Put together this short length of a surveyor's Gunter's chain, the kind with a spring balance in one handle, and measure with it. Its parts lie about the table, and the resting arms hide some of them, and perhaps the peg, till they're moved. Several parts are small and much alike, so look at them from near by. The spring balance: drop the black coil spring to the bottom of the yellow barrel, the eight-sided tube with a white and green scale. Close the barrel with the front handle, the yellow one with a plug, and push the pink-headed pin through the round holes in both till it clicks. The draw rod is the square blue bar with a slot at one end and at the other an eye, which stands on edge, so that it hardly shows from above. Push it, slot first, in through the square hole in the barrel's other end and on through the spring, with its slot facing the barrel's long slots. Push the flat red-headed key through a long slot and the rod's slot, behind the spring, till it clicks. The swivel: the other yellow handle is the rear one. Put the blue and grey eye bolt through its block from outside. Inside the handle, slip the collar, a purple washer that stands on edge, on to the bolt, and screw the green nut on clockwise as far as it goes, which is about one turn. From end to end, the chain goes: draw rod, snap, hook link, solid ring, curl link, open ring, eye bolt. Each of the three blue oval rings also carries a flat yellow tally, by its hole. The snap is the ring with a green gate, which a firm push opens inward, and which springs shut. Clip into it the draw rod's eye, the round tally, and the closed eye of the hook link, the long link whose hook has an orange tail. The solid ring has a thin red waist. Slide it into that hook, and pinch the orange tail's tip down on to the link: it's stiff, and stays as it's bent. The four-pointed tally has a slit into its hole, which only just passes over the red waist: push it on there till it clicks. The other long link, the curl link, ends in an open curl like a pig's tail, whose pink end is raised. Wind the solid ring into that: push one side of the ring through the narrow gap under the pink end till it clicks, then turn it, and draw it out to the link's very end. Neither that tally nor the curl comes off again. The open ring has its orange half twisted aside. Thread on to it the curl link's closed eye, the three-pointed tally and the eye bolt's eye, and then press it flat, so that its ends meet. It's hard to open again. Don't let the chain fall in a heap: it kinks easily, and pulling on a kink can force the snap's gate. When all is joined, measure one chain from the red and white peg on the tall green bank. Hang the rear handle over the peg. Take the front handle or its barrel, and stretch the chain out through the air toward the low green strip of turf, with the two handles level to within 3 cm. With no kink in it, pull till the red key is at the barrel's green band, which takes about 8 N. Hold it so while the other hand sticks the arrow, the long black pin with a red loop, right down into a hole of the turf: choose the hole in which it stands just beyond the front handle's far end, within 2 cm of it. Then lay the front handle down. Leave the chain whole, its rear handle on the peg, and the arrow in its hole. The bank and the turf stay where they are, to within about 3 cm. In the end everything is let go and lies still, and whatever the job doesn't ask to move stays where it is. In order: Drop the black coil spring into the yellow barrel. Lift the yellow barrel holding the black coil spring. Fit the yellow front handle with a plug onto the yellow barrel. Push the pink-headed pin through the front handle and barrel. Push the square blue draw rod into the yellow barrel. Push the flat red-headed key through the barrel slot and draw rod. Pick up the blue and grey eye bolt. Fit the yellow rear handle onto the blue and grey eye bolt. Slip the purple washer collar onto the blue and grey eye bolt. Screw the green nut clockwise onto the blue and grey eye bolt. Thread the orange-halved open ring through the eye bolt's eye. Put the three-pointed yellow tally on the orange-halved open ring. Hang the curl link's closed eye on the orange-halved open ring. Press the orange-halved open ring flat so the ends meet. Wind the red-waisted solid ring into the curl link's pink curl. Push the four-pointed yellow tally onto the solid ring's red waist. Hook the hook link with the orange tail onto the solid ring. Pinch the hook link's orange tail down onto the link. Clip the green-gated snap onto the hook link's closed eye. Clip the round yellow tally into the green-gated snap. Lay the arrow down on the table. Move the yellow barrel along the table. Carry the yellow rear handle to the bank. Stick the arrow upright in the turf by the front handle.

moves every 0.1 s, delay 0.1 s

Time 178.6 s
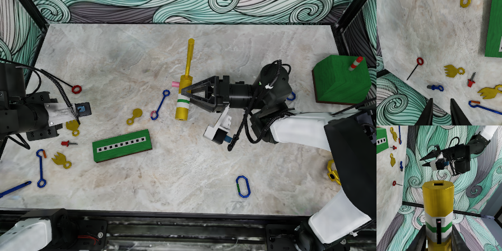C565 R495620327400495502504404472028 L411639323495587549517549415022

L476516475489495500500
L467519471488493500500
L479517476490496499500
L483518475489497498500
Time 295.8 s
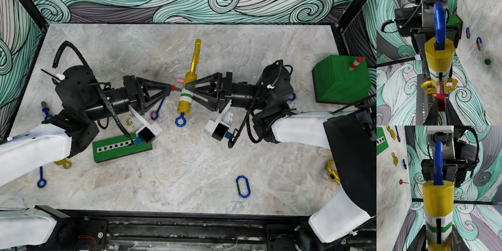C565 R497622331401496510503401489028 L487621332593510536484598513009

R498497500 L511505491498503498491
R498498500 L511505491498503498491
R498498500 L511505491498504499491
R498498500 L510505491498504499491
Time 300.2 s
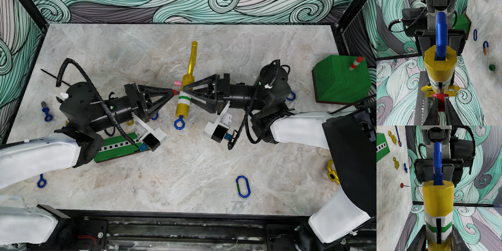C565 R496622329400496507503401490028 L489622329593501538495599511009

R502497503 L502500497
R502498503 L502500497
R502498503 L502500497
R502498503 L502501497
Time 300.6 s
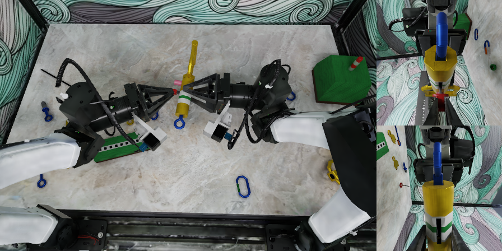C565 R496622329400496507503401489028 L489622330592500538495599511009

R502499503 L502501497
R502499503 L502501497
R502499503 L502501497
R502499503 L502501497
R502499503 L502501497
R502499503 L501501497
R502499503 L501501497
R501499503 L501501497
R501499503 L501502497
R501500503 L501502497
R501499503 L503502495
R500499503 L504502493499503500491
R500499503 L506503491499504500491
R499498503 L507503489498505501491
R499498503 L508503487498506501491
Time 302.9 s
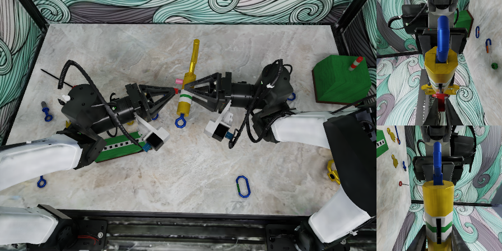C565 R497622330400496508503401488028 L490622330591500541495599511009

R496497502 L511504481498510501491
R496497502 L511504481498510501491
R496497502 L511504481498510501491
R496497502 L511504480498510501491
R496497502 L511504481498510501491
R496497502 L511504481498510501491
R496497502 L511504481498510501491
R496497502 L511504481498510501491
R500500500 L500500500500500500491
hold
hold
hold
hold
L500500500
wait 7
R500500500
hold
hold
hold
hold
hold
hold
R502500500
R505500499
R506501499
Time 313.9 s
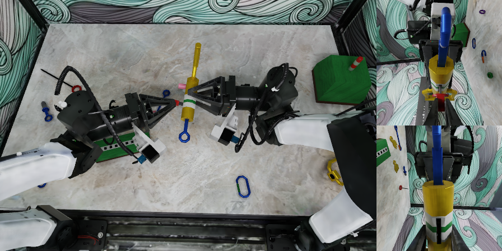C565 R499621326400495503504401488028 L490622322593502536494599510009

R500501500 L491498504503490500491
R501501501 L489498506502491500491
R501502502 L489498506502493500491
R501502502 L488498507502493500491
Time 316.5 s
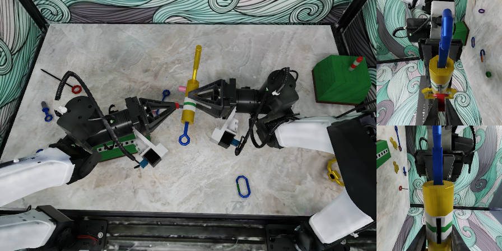C565 R499622324400495505504401487028 L490622320593502536494599509009

R506503498498504499490 L487495512504490499491
R508504500498505499490 L486495513503490499491
R509505500497505499490 L485496514503489499491
R510505501497505499490 L485496515503489499491
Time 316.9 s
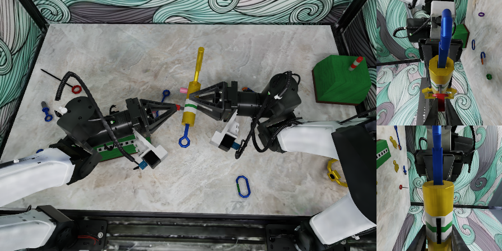C565 R500622323400495507504401487028 L491622319594502534494599510009

R509505502497505499490 L484496516503488499491
R508506503497504499490 L483496517503487499491
R507506504497504499490 L483496518503487499491
R507505505497503499490 L482496518503487499491
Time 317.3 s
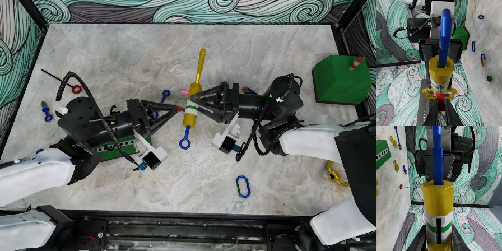C565 R500621322400495508504401487028 L491622318595502533494599510009

R507506505497503499490 L482496518503487499491
R507505505497503499490 L482496518503487499491
R507505505497503499490 L482496518503487499491
R507506505497503499490 L482496518503487499491
R507506505497503499490 L482496518503487499491
R507505505497503499490 L482496518503487499491
R507505505497503499490 L483496518503487499491
R507506504497503499490 L482496518503487499491
R507506505497503499490 L482496518503487499491
R507506505497503499490 L483496518503487499491
R507506505497503499490 L482496518503487499491
R505505506498502499490 L482496518503487499491
R502504507 L482496518503487499491
R499503507498500500490 L483496518503487499491
R496502507499499500490 L483496518503487499491
R494502509499498500490 L483496518503487499491
R492501509499497499490 L483497518503487499491
R491501508499497499490 L484498516502488500491
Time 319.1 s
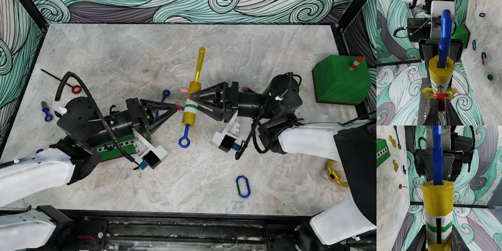C565 R500621324400495507504401486028 L491621319594501535495599511009

R490501507499496499490 L485498514502489500491
R489502506499496499490 L486500513501490500491
R488503506499495499490 L487501512501490500491
R490504504499496499490 L488502511501491500491
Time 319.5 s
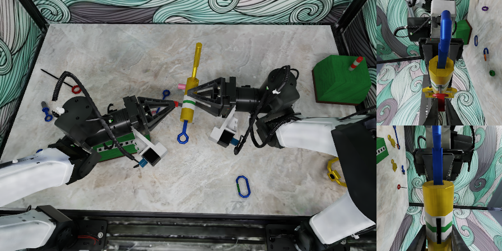C565 R498620326400495504504401486028 L489620321592500538495599512009

R491504502499497500490 L489502509501492500491
R493504501 L491502508501493500491
R493504501 L491502508500493500491
R493503500 L491501508501493500491
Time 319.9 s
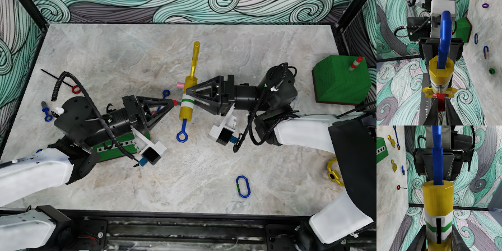C565 R498620326400495504505401486028 L489621321592500539495599512009

R493503501 L491501508501493500491
R493503501 L491501508501493500491
R493503501 L491501508501493500491
R493504501 L491501508501493500491
R493503501 L492501507501494500491
R495502500 L493500506501495500491
R496500499 L494498506501496500491
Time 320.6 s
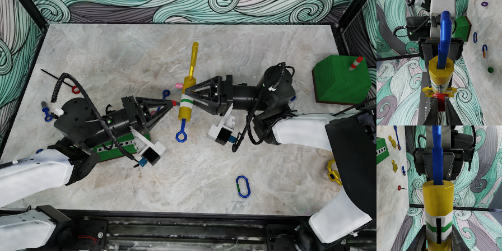C565 R497621326400495503504401486028 L488621321592500540495599511009

R496500499 L495498506501496500491
R496500500 L495498506501496500491
R496500499 L495498506501496500491
R496500499 L495498506501496500491
R497501499 L495499506501496500491
R497501499 L495499505501496500491
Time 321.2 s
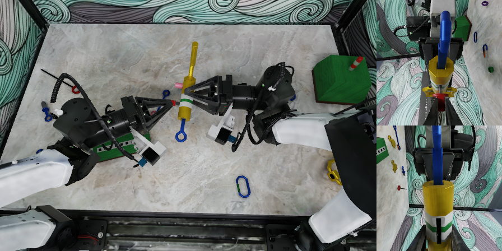C565 R497621327400495503505401486028 L488621321591500540495599512009

R497501499 L496499505500496500491
R497501499 L496499505500496500491
R498501499 L496499505500496500491
R498502499 L496500505500497501491
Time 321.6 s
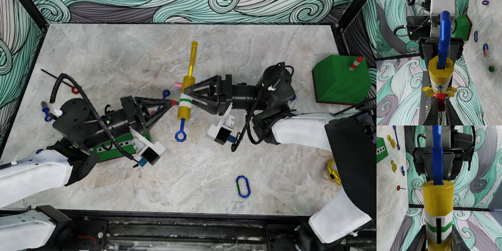C565 R497620327400495503505401486028 L488621321591500541495599512009

R498502499 L497500505500497501491
R498502499 L497500505500497500491
R498502499 L497500506500497500491
R498502499 L497500506500497500491
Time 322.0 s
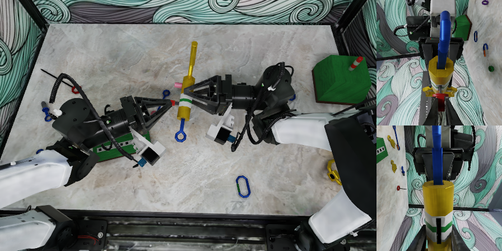C565 R497620327400495503505401486028 L488621321591500541494599512009

R498502499 L497500506500497500491
R499502499 L497500505500497500491
R499502499 L497500505500497500491
R499502498 L498500505500497500491
R499502498 L498500505
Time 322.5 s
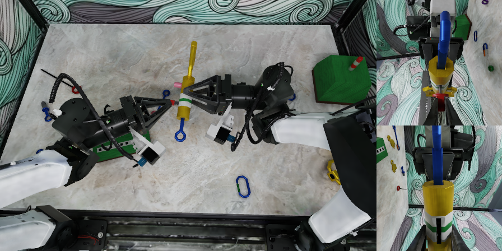C565 R496620327400495503505401486028 L488621322591500541494599512009

R499502496 L498500505
R499503494 L498500505
R500504492 L498500505
R501505490499500499490 L498500504
R504505490498501499490 L498500504
R507506489498502499490 L498500504
R509505488 L498498504
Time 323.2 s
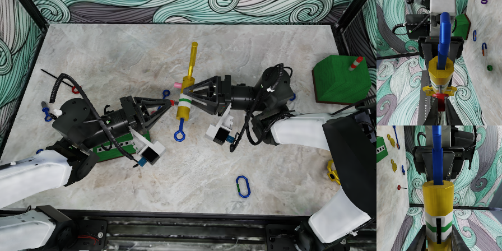C565 R496622327400495505504401487028 L488622322591502542493599510009

R510503487499502499490 L498496504502498499491
R510502486 L498494505502497499491
R511503485499501499490 L497494506503497499491
R511503485499501499490 L496494507503496499491
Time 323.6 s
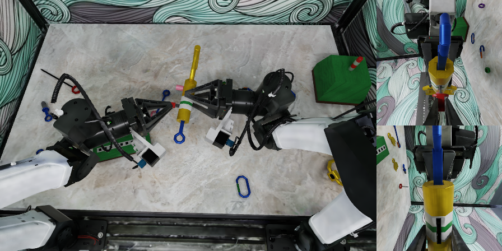C565 R497622325400495508504401488028 L488622320592502539493599510009

R512504485 L495494508503495499491
R512504485499501499490 L495494510503494499491
R512505484 L494493511503494499491
R511504486 L493493512503493499491
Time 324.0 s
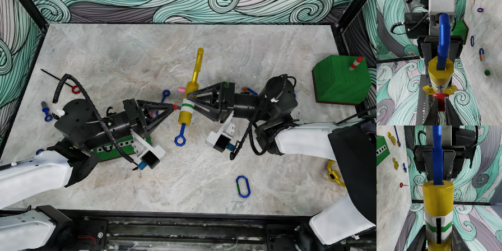C565 R499623324401495512504401489028 L489623319593503537493599510009

R510504488 L492493514503492498491
R509503489 L491492515503492498491
R509503489 L491492515503492498491
R509503489 L491492515503492498491
R509503489 L491492515503492498491
R509503489 L491492515503492498491
R509503489 L491492515503492498491
R509503489 L491492515503492498491
R509503489 L491492515503492498491
R509503489 L491492515503492498491
R509503489 L491492515503492498491
R509503489 L491492515503492498491
R509503489 L491492515503492498491
R509503489 L491492515503492498491
R509503489 L491492515503492498491
R509503489 L491492515503492498491
R509503489 L491492515503492498491
R509503489 L491493515503492498491
R509503489 L491492515503492498491
R509503489 L491492515503492498491
R509503489 L491493515503492498491
R509503489 L491493515503492498491
R509504489 L491493515503492498491
R509503489 L491492515503492498491
R509503489 L491492515503492498491
R509503489 L491492515503492498491
R509503489 L491492515503492498491
R509503489 L491493515503492498491
R508503489 L491492515503492498491
R509503489 L491492515503492498491
R509504490 L491493515503492498491
R508504488 L492493515503492498491
R507504487 L493495515503492498491
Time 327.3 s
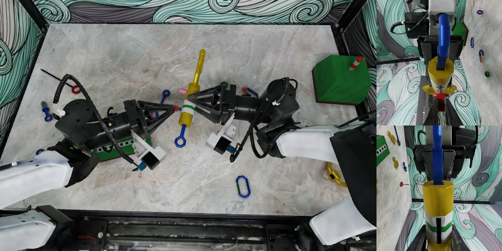C565 R499623323401495513504401489028 L489623319593503536493599510009

R505504485 L495495514503492498491
R503503483 L497496512503492498491
R503502483500497499490 L496495512503492498491
R502501483501496499490 L496494512503492498491
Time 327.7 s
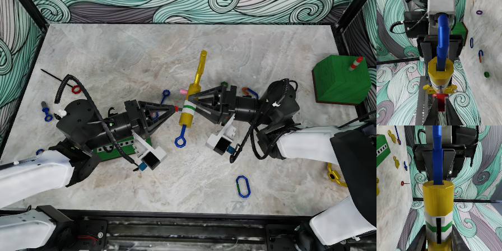C565 R499623323401495514504401490028 L490623319593503536493599510009

R502501484501495499490 L495494513503492498491
R502501483501495499490 L495494513503492498491
R502501483501495499490 L495494513503492498491
R502501484501495499490 L495494513502492499491
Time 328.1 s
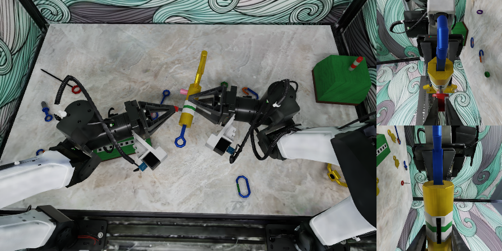C565 R499623323401495515504401490028 L490623319593502537494599510009

R502501484501495499490 L496494513502492499491
R502501484501495499490 L495494513502492499491
R502501484501495499490 L496494513502492499491
R502502484501495499490 L495494513502492499491
R502501483501495499490 L495494513502493499491
R502501483501495499490 L496494512502493499491
R502501484501495499490 L496494512502493499491
R502501483501495499490 L496494512502493499491
R502501483501495499490 L496494513502493499491
R502501488501494499490 L495494513502493499491
R503500492501494499490 L496494512502493499491
R502499495502492499490 L496494512502493499491
R502498498502491498490 L495494512502493499491
R502499500502491498490 L496495512502493499491
R502500502502491498490 L496496511501494499491
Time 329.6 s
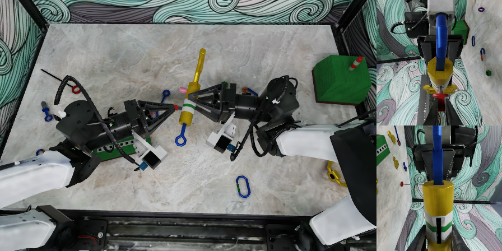C565 R499622324401495511504401489028 L489622320592501538494599512009

R505501502502494499490 L497498510501494499491
R508502502501496499490 L497498509500495500491
R512502500501500499490 L498499507500496500491
R515502500500502499490 L498499507500496500491
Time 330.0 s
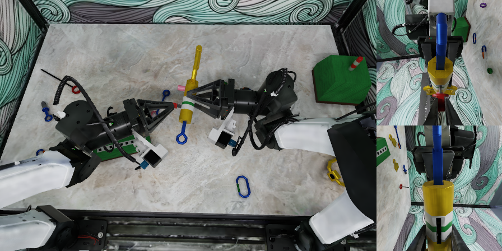C565 R498622325400495507504401488028 L489622320592501540494599512009

R517503499500503499490 L498498507500496500491
R520504498500505499490 L498499507500496500491
R520503497500505499490 L497498508501496500491
R521502498500506499490 L496496509501496499491
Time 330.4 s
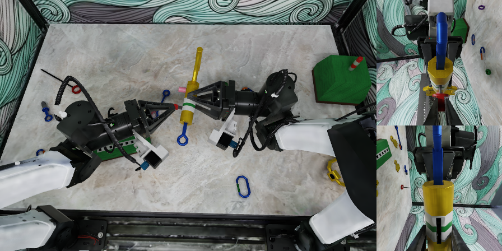C565 R499623324400496508503401489028 L490623319592502538493599511009

R522501498501507499490 L495495510502495499491
R522502499501507499490 L494495511502494499491
R521502501501506499490 L493495513502494499491
R519502503501505499490 L491495514502493499491
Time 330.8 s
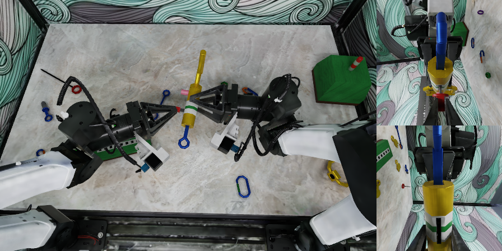C565 R500623323401496510503401489028 L491623318593502537494599511009

R518502503501505499490 L491495515502493499491
R518502503501505499490 L491495515502493499491
R518502503501505499490 L491495515502493499491
R518502503501505499490 L491495515502493499491
R518502503501504499490 L491495515502493499491
R518501503501504499490 L491495515502493499491
R518501503501504499490 L491495515502492499491
R518501503501504499490 L491495515502492499491
R518501503501504499490 L491495515502492499491
R518501503501504499490 L491495515502492499491
R518501503501504499490 L491495515502492499491
R518502503501504499490 L491495515502492499491
R518502503500504499490 L491495515502493499491
R520502502500505499490 L491495515502492499491
R522502501500505499490 L491495515502492499491
R524502500500505499490 L491495515502492499491
R525503500500505499490 L490495515502492499491
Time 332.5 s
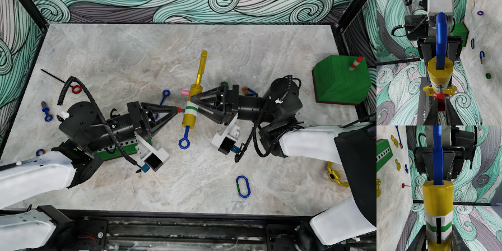C565 R501623322401496510503401489028 L491623318593502536494599511009

R526503501500506499490 L489495516502492499491
R527503501500506500490 L488495517502491499491
R528504502500506500490 L488495518502491499491
R529504502500506500490 L487495520502490499491
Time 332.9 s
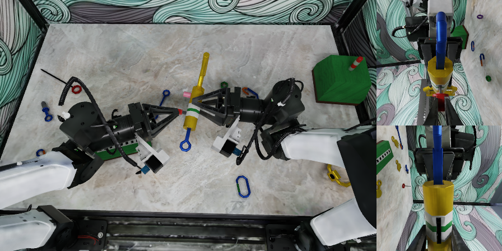C565 R501623321401496511503401489028 L492623317594502534494599511009

R528503504500506499490 L486495521502489499491
R526503504500506499490 L485494521502489498491
R525503505500506499490 L484494522502488498491
R525504505500506499490 L484495521502488498491
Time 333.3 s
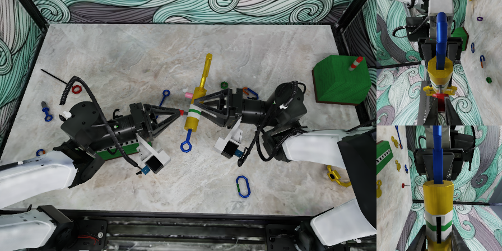C565 R502623321401495511504401489028 L493623316595502532494599511009

R525504505500506499490 L484495522502488498491
R524503505500506499490 L484495522502488498491
R524503505500506499490 L484495522502488498491
R524503505500506499490 L484494521502488498491
